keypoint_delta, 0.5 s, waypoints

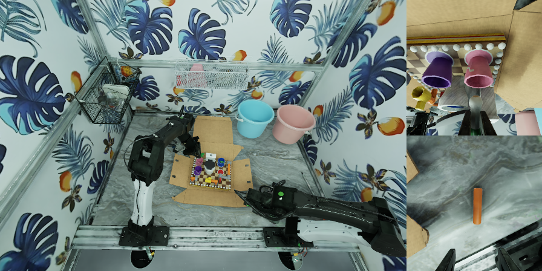R 287 772 226, 13 97 22, 87 -1 -49, 47. L -1 747 494, 48 87 -12, 18 3 98, 11. Camera 854, 2 76 64, 100 -3 0

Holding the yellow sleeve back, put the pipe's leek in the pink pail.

R500500500496500502504500498 L500520499504498503505500512
